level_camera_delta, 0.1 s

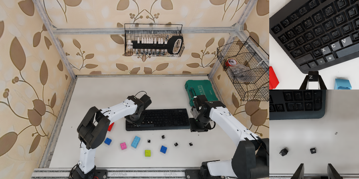R 336 801 343, 0 100 -1, 100 0 -1, 36. L -17 838 416, -9 99 13, 88 14 -46, 14. Camera 905, -1 78 63, 100 1 0

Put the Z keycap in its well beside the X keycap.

R500500500500500500501 L503516513509472501486
